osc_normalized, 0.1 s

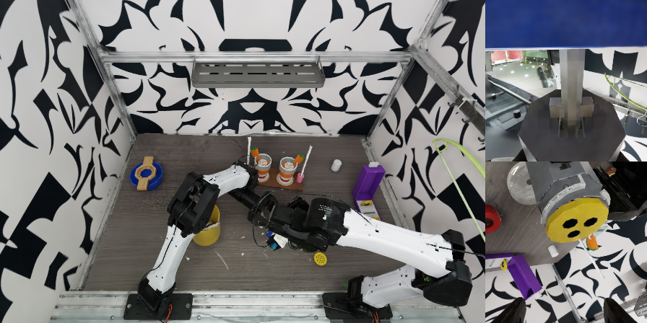R 197 -121 242, 71 -15 -69, 60 65 47, 62. L 210 -68 157, -63 -77 -6, 77 -63 1, 48. Camera -151 59 883, 64 -1 -77, -1 -100 1

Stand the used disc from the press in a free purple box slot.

[-0.039, 0.052, -0.036, -0.117, -0.051, 0.131, -0.22, 0.000, 0.000, 0.000, 0.000, 0.000, 0.000, 0.89]
